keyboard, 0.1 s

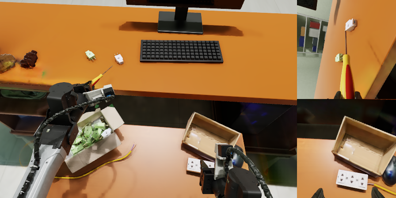R 199 620 98, 0 68 73, 100 0 0, 57. L -200 590 357, 13 44 89, 25 85 -46, 17. Camera 850, 1 89 46, 100 -1 0

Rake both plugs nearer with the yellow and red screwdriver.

L> x17
